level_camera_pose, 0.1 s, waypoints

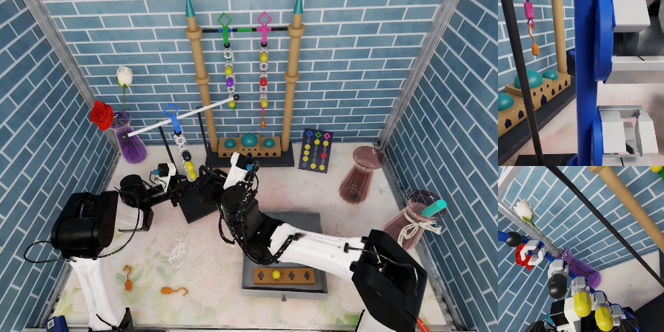R -117 540 443, -46 2 89, 64 70 32, 49. L -212 703 542, 88 1 47, 47 1 -88, 20. Camera 847, -2 76 65, 100 3 0
R471635361454502589564570532049 L447676386588501547547501412020

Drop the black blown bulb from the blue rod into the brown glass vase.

R465635363453500588564569534050 L447676385588501548548501412010
